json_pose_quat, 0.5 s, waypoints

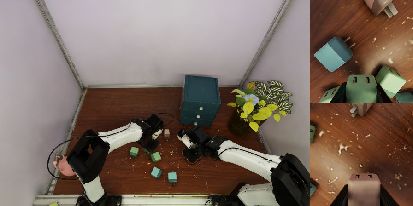R 228 -117 65, 30 25 -92, 65 -76 0, 40. L 262 81 55, 14 -11 -98, -61 -79 0, 40. Camera -122 48 893, 63 1 -78, 1 -100 0
{"right": {"position": [0.228, -0.117, 0.065], "rotation": [0.067, -0.920, -0.337, -0.191], "gripper": 0.040}, "left": {"position": [0.262, 0.081, 0.055], "rotation": [0.029, 0.943, -0.322, 0.084], "gripper": 0.040}}

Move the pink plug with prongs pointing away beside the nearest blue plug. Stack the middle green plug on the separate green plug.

{"right": {"position": [0.198, -0.093, 0.061], "rotation": [0.068, -0.923, -0.325, -0.194], "gripper": 0.026}, "left": {"position": [0.260, 0.081, 0.101], "rotation": [0.034, 0.940, -0.324, 0.100], "gripper": 0.026}}
